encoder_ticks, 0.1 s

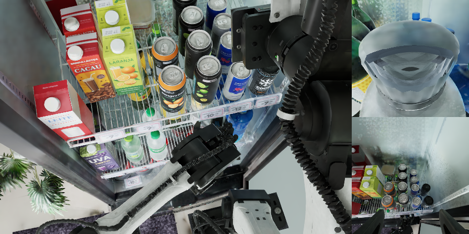R joints -14 58 96 -70 -6 -7, 239 -199 847, 84 -9 -54, -8 -100 5, 74. L joints -63 179 78 77 -45 -16, 318 -212 236, 92 -27 -28, -29 -96 -1, 74. Camera -17 -15 1210, 35 -8 -93, -23 -97 0
1890,2708,3135,1248,1975,1965,74,1327,4080,2934,2925,1541,1864,74

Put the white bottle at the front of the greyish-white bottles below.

1890,2708,3135,1248,1975,1965,75,1346,4151,3021,2916,1509,1845,34
